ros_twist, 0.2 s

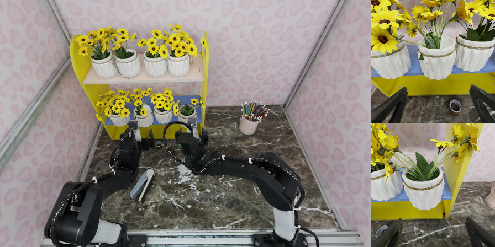R 421 23 190, 96 -2 -27, -2 -100 1, 94. L 420 259 188, 98 1 -20, 1 -100 -1, 94. Camera -113 44 881, 64 1 -77, 0 -100 -1

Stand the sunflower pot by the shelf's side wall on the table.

right_twist: {linear: {x: 0.006, y: 0.040, z: 0.011}, angular: {x: 0.00, y: -0.01, z: 0.00}}
right_gripper: {position: 0.094}
left_twist: {linear: {x: 0.000, y: 0.000, z: 0.000}, angular: {x: 0.00, y: 0.00, z: 0.00}}
left_gripper: {position: 0.094}
